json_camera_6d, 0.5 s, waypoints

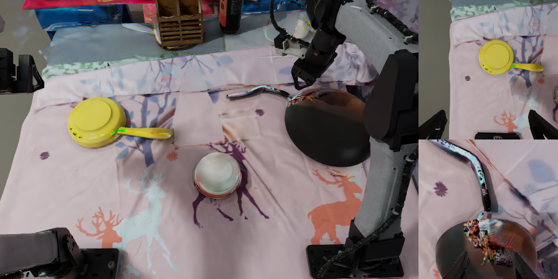R 254 -158 787, -3 41 91, 67 -67 32, 50. L -353 -99 528, -1 6 100, 100 -4 2, 93. Camera 722, 0 -49 -87
{"right": {"position": [0.254, -0.158, 0.787], "rotation": [-0.746, -0.618, 0.249, 0.665, -0.673, 0.324], "gripper": 0.050}, "left": {"position": [-0.353, -0.099, 0.528], "rotation": [-0.040, -0.998, 0.058, 0.999, -0.039, 0.017], "gripper": 0.093}}

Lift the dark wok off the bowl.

{"right": {"position": [0.238, -0.155, 0.823], "rotation": [-0.840, -0.485, 0.245, 0.543, -0.744, 0.389], "gripper": 0.050}, "left": {"position": [-0.353, -0.099, 0.528], "rotation": [-0.040, -0.998, 0.058, 0.999, -0.039, 0.017], "gripper": 0.093}}
